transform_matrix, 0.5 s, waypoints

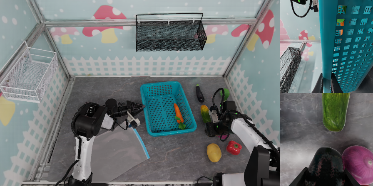R 275 -332 67, 27 4 -96, 5 -100 -2, 56. L 406 34 102, 24 -97 0, -1 0 -100, 12. Camera -121 48 887, 63 0 -78, 0 -100 0
right matrix: 0.960 0.054 0.274 0.275 0.045 -0.998 0.038 -0.332 0.275 -0.024 -0.961 0.067; gripper: 0.056
left matrix: -0.972 -0.010 0.236 0.406 -0.236 0.000 -0.972 0.034 0.010 -1.000 -0.003 0.102; gripper: 0.012

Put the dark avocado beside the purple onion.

right matrix: 0.946 0.035 0.323 0.284 0.029 -0.999 0.021 -0.335 0.323 -0.011 -0.946 0.053; gripper: 0.050
left matrix: -0.973 -0.020 0.229 0.405 -0.229 0.002 -0.973 0.034 0.019 -1.000 -0.007 0.102; gripper: 0.002
